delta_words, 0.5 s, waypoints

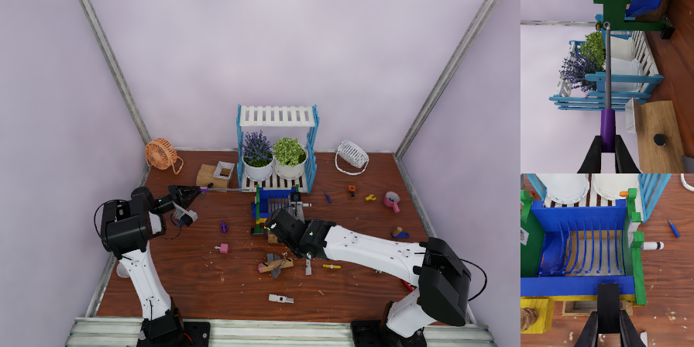R 97 741 403, -1 71 71, 100 0 1, 20. L -229 759 546, 87 1 50, 0 100 -1, 13. Camera 882, 0 77 63, 100 0 0

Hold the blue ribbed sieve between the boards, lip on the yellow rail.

R right 0 close 20 L right 7 up 2 near 3 ccw 1 close 13
